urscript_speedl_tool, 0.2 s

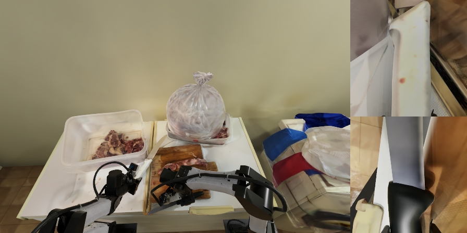R 23 836 233, 4 100 -1, -26 2 97, 31. L -232 861 344, 35 65 67, 89 0 -46, 35. Camera 886, -2 74 68, 100 3 0

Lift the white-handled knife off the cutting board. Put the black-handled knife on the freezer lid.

speedl(in_tool([-0.034, 0.001, -0.133, 0.00, -0.01, 0.23]), a=5) # right
rq_move(255) # right
speedl(in_tool([0.000, 0.000, 0.000, 0.00, 0.00, 0.00]), a=5) # left
rq_move(255) # left
